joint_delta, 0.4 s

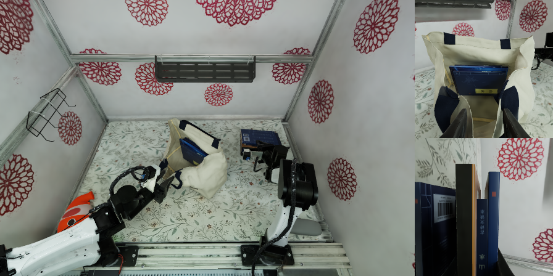R joints -13 111 43 49 -27 -91, 481 -336 97, 93 25 -26, 28 -4 96, 29. L joints -51 48 22 14 -15 -3, 234 84 219, 80 -57 -17, -58 -81 -1, 42. Camera -127 -68 881, 64 -1 -77, -1 -100 0

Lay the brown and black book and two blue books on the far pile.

R501490517392512496515 L500500500500500500458
